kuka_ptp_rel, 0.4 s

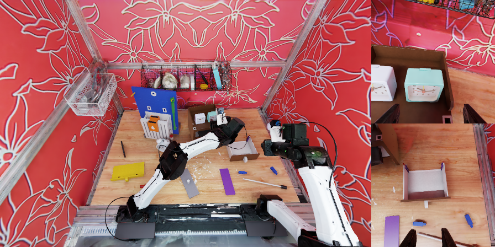R joints -1 50 66 -66 -2 -2, 226 -309 268, 64 0 -76, 0 -100 0, 29. L joints -58 137 123 -20 -59 -38, 441 -123 220, 95 10 -28, 15 -98 14, 69. Camera -153 63 862, 66 0 -75, -1 -100 -1

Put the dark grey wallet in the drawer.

R: GRIP(29.9)
L: PTP_REL {A1 -0.96, A2 -2.40, A3 -12.32, A4 14.13, A5 -1.02, A6 -12.60}
